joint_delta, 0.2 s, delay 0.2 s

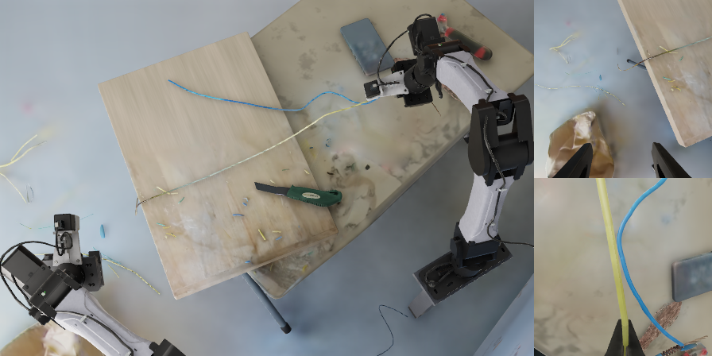R joints -17 108 79 -46 -9 -90, 399 -399 75, 29 9 -95, 93 -28 25, 1. L joints 23 91 76 -51 30 43, 367 380 174, 51 -31 -80, -46 -89 5, 54. Camera -113 252 1415, 33 -19 -92, -51 -86 0

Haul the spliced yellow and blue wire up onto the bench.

R453576483581475429499 L516644519578608658491
